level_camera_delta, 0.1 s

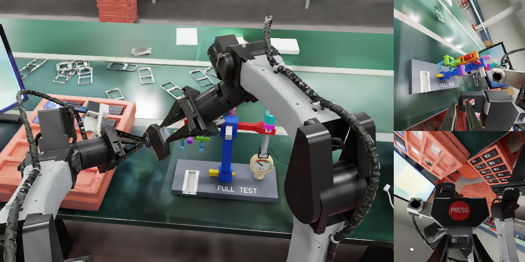R -58 450 532, -80 59 -6, 41 49 -77, 30. L -129 509 563, 75 28 59, 50 -83 -24, 14. Camera 730, 0 64 76, 100 0 0

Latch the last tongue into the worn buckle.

R499498499500500501470 L478492482501500501499
